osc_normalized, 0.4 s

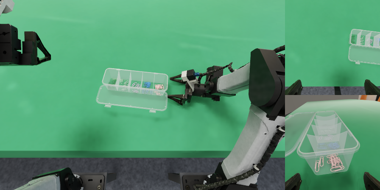R 375 -124 30, 22 96 -18, 97 -23 -3, 93. L 282 274 322, 49 -1 -87, 1 -100 2, 93. Camera 54 7 568, 46 -1 -89, 0 -100 1

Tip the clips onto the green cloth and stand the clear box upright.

[0.018, 0.129, -0.007, -0.008, -0.002, 0.086, -1.00, 0.000, 0.000, 0.000, 0.000, 0.000, 0.000, -1.00]
